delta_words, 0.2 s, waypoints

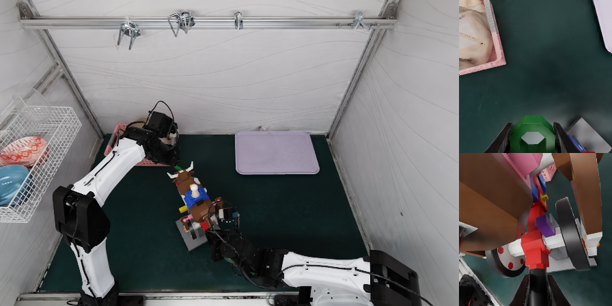R -56 742 301, -63 45 64, 77 49 41, 19. L -212 703 569, 12 89 43, 97 -1 -24, 39. Camera 900, 0 76 65, 100 0 0

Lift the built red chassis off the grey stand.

R right 31 down 5 near 2 tipnear 1 ccw 8 tipright 1 close 19 L right 20 down 3 away 1 ccw 5 tipleft 1 close 39
